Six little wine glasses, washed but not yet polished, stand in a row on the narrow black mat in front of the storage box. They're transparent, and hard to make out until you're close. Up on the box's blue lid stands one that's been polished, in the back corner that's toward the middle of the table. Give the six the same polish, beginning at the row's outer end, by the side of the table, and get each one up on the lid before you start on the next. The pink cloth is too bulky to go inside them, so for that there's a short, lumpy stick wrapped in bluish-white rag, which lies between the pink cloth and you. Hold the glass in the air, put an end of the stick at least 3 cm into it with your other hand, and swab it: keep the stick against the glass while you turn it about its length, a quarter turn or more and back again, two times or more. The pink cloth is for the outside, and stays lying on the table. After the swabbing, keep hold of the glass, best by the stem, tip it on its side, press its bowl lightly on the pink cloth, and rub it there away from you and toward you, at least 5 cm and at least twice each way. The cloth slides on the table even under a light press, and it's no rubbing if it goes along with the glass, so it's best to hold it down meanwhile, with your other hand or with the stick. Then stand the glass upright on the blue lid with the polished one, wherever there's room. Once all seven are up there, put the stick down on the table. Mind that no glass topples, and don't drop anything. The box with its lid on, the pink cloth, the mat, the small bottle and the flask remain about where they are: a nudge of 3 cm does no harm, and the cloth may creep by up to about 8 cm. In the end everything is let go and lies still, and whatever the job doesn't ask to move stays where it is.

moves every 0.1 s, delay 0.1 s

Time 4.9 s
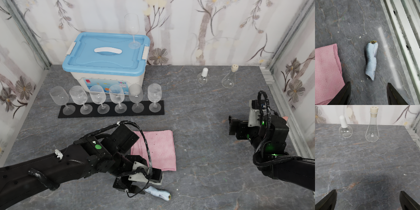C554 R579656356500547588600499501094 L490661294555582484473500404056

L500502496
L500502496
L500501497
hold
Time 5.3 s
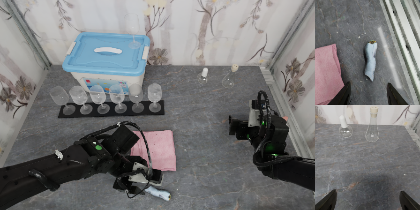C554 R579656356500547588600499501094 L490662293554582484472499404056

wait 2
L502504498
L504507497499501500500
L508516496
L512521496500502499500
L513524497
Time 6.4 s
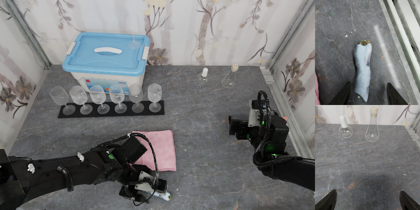C554 R579656356500547588600499501094 L493674290552583479468496405056

L504502506502498498500
L503500504502498499460
L502500503501499499460
L501500503501499500464
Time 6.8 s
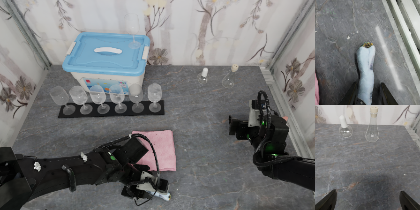C554 R579656356500547588600499501094 L494674290553582480468498405018

L501500503501499500483
L500500502501499500485
L500500502500499500485
L500500501500499500485
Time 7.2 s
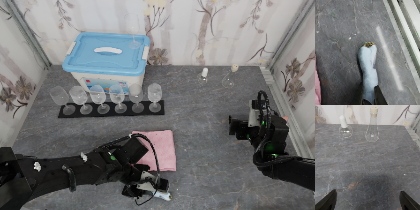C554 R579656356500547588600499501094 L494674291554582481469499405016

hold
hold
hold
hold
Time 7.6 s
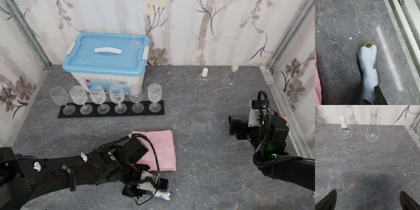C554 R579656356500547588600499501094 L495674291554582481469498405016

R496498497500498500460 L500495501
R493496494500496500460 L500490502
R482490486500489500475 L501476506498501498490
R473483478500483499495 L503461510497502496490
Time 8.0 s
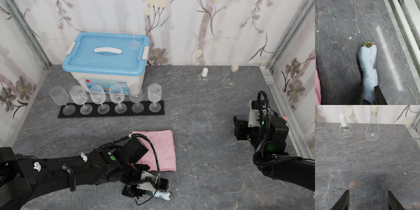C554 R578656355498548588600499502053 L494674291553583481470497405016

R460477469500476499500 L508447524495504488490
R451477463499471499500 L511440532491507481490
R445481457496467499500 L511444538488509474490
R443486453494466499500 L512453538486511470490
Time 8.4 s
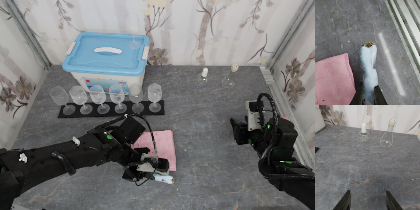C554 R567644347479544587597497525051 L498658306564574480471499404016

R441487450493464498500 L511462529486511470490
R440483449494463498500 L512463523488510470490
R437476447495461498500 L511466513492508475490
R434472445496459499500 L509470507494506479490
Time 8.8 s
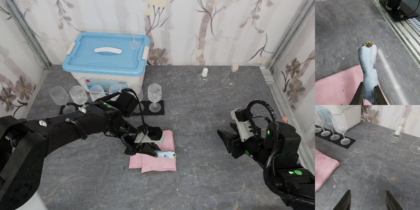C554 R552640335455548576585497552051 L500652317577557470466496406016

R432479446496460499500 L506477500495505485490
R432488449495462499500 L504482497496504490490
R441499458496469499500 L503486497497503493490
R451503469497475499500 L502488498498502494490
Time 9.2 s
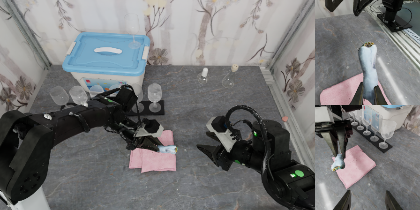C554 R530635320430551551558499581051 L501649319581547466463498407016

R466501481500483500500 L502489499498502495490
R474496490502488502500 L502489499498501495490
R483488497505493504500 L501491499498501496490
R488485500505495504500 L500495499498501497490
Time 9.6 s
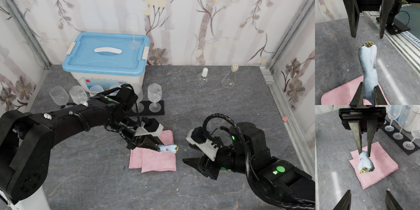C554 R519640313424555535543502590051 L502647318583544464461498408016

R492485501505497504500 L500497499
R493486500504497503500
R493487500504497503500
R494487500503497503500
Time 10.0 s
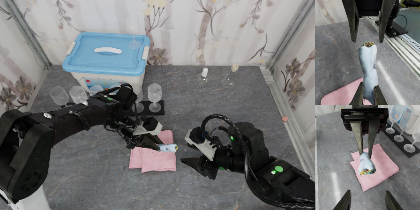C554 R519639313424554535542501591051 L502645318583542463461498408016

R495488500503497503500
R496490500502498502500
R498495499
R499498499
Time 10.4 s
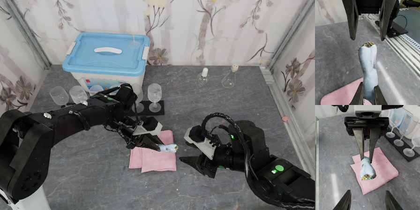C554 R517636313422552535541500591051 L502645318583542463461498408016

hold
hold
R495503502
R490506504
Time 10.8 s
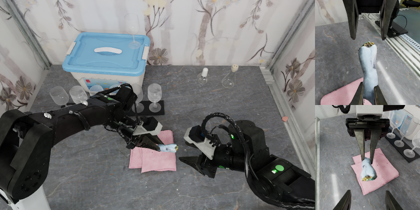C554 R517636313421552534540500592051 L502645318583542463461498408016

R481512509
R476518514
R478517516500504500500
R482512517501505501500
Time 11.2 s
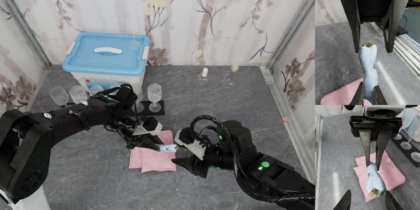C554 R510641314421553530535501593051 L502645318583542463461498408016

R490503515502506502500
R496501512502506501500
R500500509501505501460
R502502507500505500460
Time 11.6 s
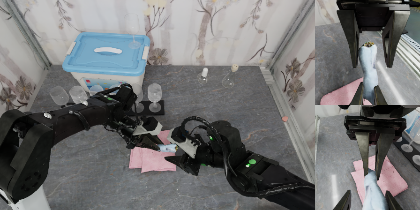C554 R507641316420551532537499593042 L502645318583542463460498408016

R501503504498503500468
R500504502498502500478 L500501503
R500503502498502500479 L500501502
R501503502498502500479 L500501502
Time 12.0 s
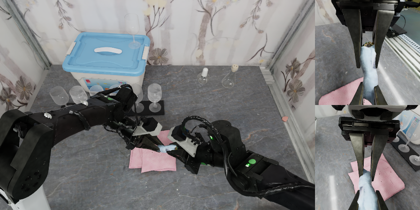C554 R507641317421551534538498592022 L502646318583541463460497408016

R501502501
R501502501
R501502501
R501502501
hold
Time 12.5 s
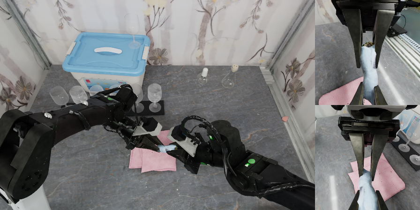C554 R507642317421551534539499592022 L502646318583542463460497408016

hold
hold
hold
hold
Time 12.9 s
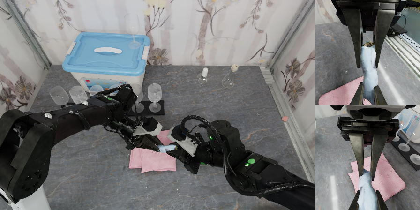C554 R507642317421551534539500592022 L502646318583542463461497408016

hold
L500499501501500500530
L500499500501500500530
L500499499500500500523
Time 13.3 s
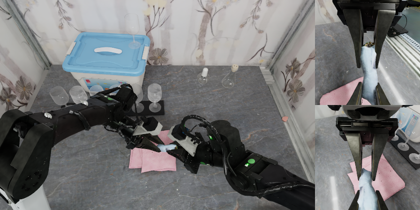C554 R507642318422551535542502591022 L502646319583542464461499408044

R500500498502498499490 L499500497
R500500498502498499490 L498500496
R500500498502498499490 L498500496
R500501498502498499490 L494497498
R500501498502498499490 L490494500
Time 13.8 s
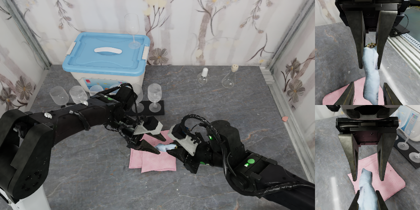C554 R507642318422551535542501591022 L502646319583542464461498408045

L482487505
L476481510
L468477513502499499500
L462479511500498500500
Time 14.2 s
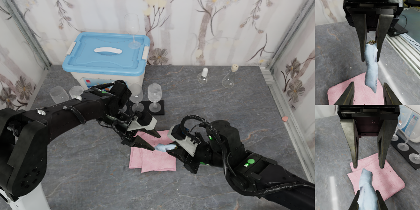C554 R507642318422551535541500591022 L495641323584543467463500407045

L452487507499490501500
L445491506499483501500
L444497503500476502500
L447498505503473502500
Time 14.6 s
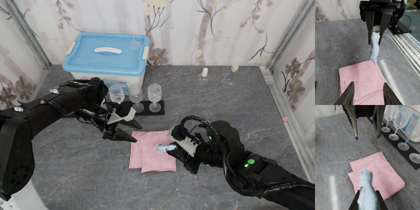C554 R507642317422552535540500591022 L478639326588543481480496402045

R501496499497502502490 L449502510504469503500
R503494499495505503490 L447506516505466503500
R506488497487511507490 L443508521505464503500
R509485496480517510490 L442508524505463502500
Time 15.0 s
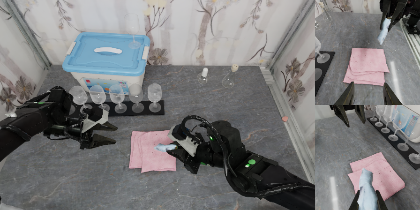C554 R507640317421550536543503590022 L461641327588545513516497401045

R511483495473523513490 L443507526506464501488
R513483495469526514490 L445507525506465501488
R514483496467528515490 L448505526507468501494
R515482497465530515490 L450504526507469500500
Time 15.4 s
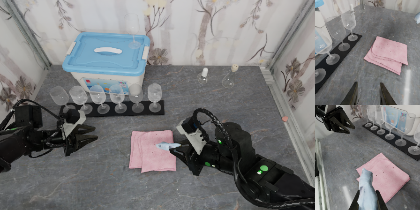C554 R510634315422547540557529577022 L443645332577545545551499414033

R515480498465531516490 L453502526508472500500
R514476500466531517490 L455501525508473500500
R514474501468531517490 L457499526509475500500
R514475501469530516490 L457497525510475500500
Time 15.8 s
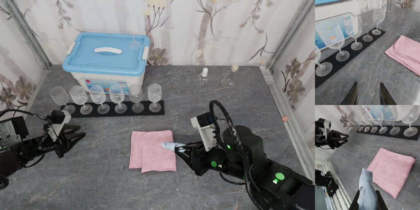C554 R514628313425548545566559547022 L431649337563542565573498431033

R512481501474524512490 L457497525510476500500
R510486502480520509490 L457499525509476500500
R508492503487514505490 L458499525509477500500
R505494503492509503490 L458498524510477500500
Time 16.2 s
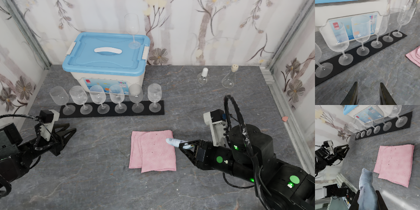C554 R516625312429551548566573520022 L420652342548538579586498449033

R504492504496506502490 L459497524511477500500
R503490505499505502490 L459496524511477500500
R502489506500504502490 L461496526511478500500
R502488506501504501490 L462496527512479501500
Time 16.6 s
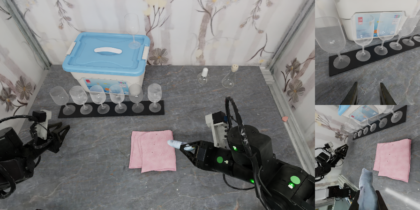C554 R517625311430553548566574515022 L410657347532535588594495467033

R502490505501503501490 L465500530512480501500
R502494504 L468502531513482501500
R501500502 L474502535514484501500
L478499540515487502500
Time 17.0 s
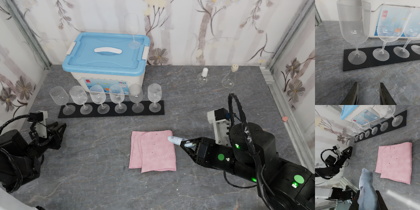C554 R517623312430551550565574515022 L403666353519534592598490484033

L483492536515490503500
L486488529514492503500
L489484518513494504500
L492484512510496504500
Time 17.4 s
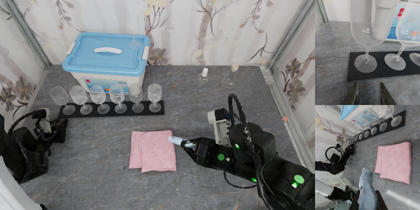C554 R517623313430552550565574514021 L400669361513528595599490489033

L494484508508497504500
L495485507507497504500
L495486507507497503500
L496487507507498503500
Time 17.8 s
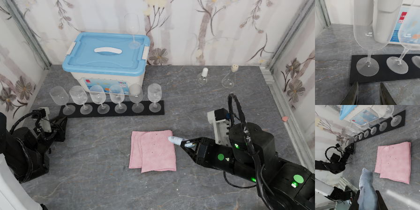C554 R517623313431552550566574514021 L400668362512526596599491490033

L496489505506498503500
L497493503503499502500
L499497501
hold
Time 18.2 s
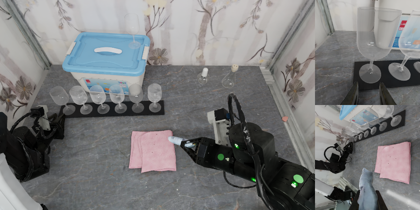C554 R517623313431552550566574514021 L399665363510521597599494491033

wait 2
L501500504501501500500
L502501509
L504502519502503501500
L506505527503504501500
